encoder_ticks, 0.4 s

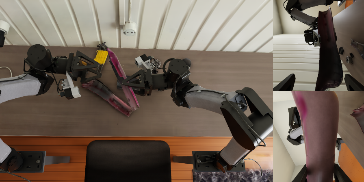R joints 37 108 49 52 -59 88, 263 -18 170, -10 99 -5, -8 -6 -99, 41. L joints -24 109 50 63 71 87, 308 88 192, -11 -99 1, -1 0 -100, 87. Camera 18 -13 865, 31 -6 -95, 0 -100 6
2469,3279,2609,2643,1375,3051,41,1769,3289,2614,2766,2861,3034,87

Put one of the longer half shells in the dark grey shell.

2467,3278,2617,2683,1381,3061,0,1770,3292,2607,2761,2859,3035,88
